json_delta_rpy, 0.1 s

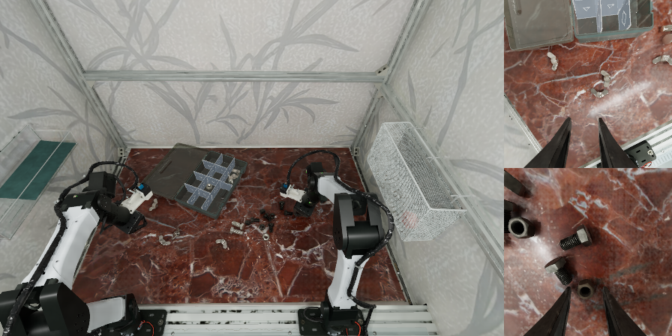R 385 -251 16, 14 24 -96, 87 -49 0, 41. L 266 307 151, 31 -19 -93, -50 -86 0, 34. Camera -118 -62 888, 64 0 -77, 0 -100 0

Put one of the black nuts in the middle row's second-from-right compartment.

{"right": {"grip": 0.45}}
